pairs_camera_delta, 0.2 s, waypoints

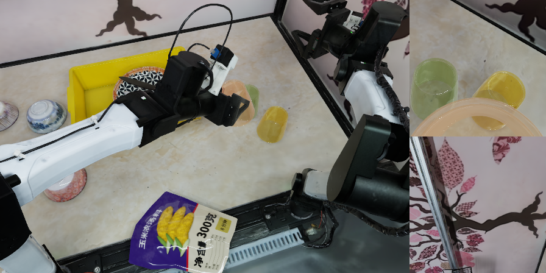R 234 -284 641, -55 -68 49, -4 60 80, 79. L 63 -90 624, 69 -20 70, 69 48 -54, 71. Camera 711, 0 -50 -87

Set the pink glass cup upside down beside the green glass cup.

R: position x=+4 y=+0 z=+7 rotation rx=-1.8 ry=-0.5 rz=+1.3 grip=+1 | L: position x=+18 y=+20 z=+43 rotation rx=+3.5 ry=-9.4 rz=+9.4 grip=-40
